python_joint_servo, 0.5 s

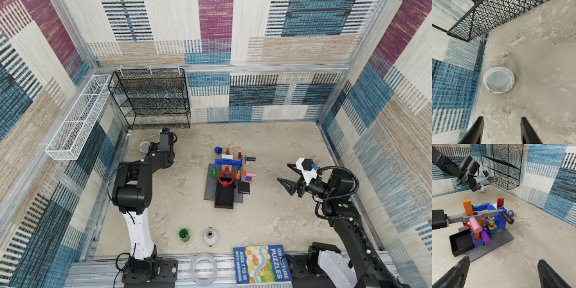R joints -11 50 27 2 -57 -19, 280 -214 223, 66 73 -21, 74 -67 -1, 73. L joints -6 117 74 0 -38 19, 519 357 88, 62 56 -55, 11 -75 -65, 39. Camera -112 48 915, 62 0 -79, -3 -100 -2
right.servo_j([-0.192, 0.873, 0.471, 0.034, -0.999, -0.326])
right.gripper.move(0.073)
left.servo_j([-0.105, 2.049, 1.294, -0.008, -0.670, 0.327])
left.gripper.move(0.039)

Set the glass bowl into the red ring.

left.servo_j([-0.057, 2.101, 1.263, 0.177, -0.745, 0.273])
left.gripper.move(0.038)
